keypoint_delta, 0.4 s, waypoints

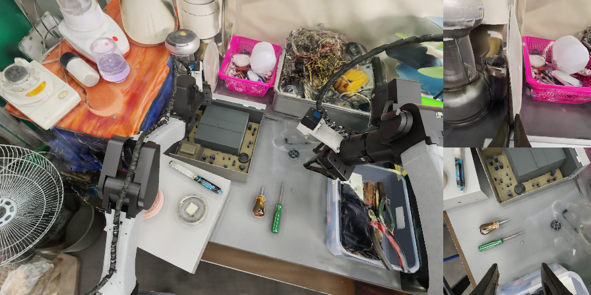R 216 464 243, -39 87 29, 61 1 80, 47. L -58 579 603, 27 27 93, 96 -11 -25, 7. Camera 699, 0 86 51, 100 -1 0

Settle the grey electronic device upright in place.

R500500500497500496503500504 L496496494496506499505505496
